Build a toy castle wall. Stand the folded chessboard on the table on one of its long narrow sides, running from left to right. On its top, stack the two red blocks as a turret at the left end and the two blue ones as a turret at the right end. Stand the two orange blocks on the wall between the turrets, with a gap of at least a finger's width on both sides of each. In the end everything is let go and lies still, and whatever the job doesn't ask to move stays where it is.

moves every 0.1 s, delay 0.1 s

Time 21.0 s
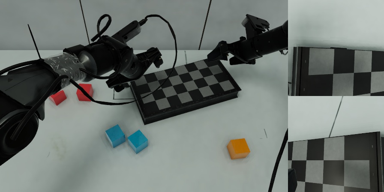C553 R560632387444576534583546532100 L499631371527583548583455533100

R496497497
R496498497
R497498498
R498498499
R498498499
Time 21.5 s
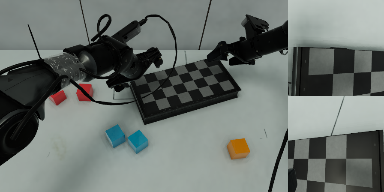C553 R560632387444576533582547532100 L499631371527583548583455533100

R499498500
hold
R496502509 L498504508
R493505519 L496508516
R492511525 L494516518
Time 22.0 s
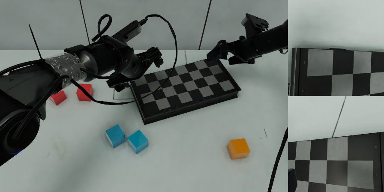C553 R559631389443575534582548532100 L500632372527583549583454532100

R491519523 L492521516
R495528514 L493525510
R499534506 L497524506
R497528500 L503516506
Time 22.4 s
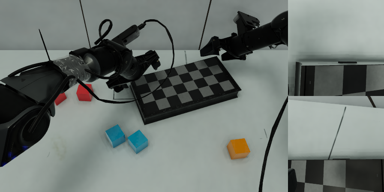C553 R555637395442575532581549532100 L497640376526584548583456533100

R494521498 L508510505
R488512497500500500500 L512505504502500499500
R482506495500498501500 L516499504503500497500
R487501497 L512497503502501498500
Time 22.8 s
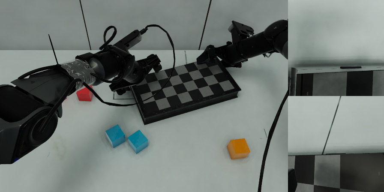C553 R554642394443575532582549531100 L499643377526584548583455533100

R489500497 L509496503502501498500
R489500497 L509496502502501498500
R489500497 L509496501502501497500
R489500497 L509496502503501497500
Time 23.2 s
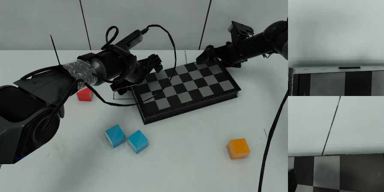C553 R554642394443575533582548531100 L500643377525584548583456533100

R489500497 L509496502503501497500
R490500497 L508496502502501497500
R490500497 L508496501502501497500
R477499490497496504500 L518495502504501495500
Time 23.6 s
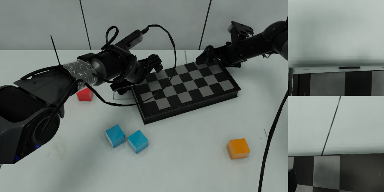C553 R554642394443575533582547532100 L500643377526584548583456533100

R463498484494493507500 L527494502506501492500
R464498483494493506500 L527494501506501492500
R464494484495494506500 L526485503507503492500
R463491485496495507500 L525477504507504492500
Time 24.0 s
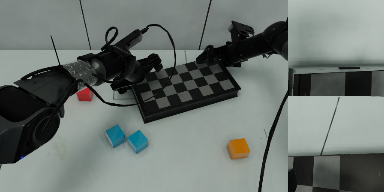C553 R554642395444575535583547531100 L500643378527583550583454532100

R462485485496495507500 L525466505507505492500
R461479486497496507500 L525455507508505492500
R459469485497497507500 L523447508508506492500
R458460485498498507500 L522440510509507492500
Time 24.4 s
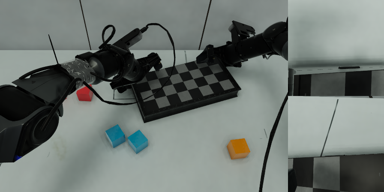C553 R554641395445575537584547529100 L499642379529583548584454530100

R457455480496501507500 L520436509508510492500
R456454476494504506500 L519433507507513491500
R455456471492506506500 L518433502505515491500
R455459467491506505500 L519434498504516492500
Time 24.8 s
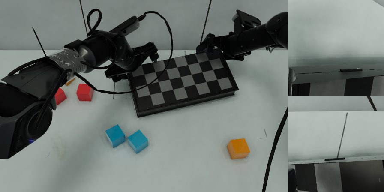C553 R552628393449574543586548519100 L496633383534583545586453522100

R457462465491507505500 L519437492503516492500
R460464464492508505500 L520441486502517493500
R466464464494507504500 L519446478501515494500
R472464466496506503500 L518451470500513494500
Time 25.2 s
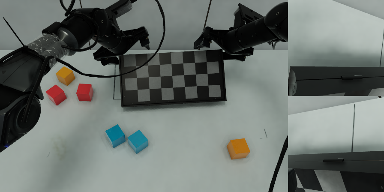C553 R548620384455578543587549504100 L491621385539582541588453509100

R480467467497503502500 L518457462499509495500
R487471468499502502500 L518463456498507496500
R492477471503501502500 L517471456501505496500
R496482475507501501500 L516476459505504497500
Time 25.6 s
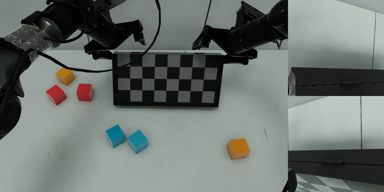C553 R546612372456579542588548500100 L489613377541582540588454506100

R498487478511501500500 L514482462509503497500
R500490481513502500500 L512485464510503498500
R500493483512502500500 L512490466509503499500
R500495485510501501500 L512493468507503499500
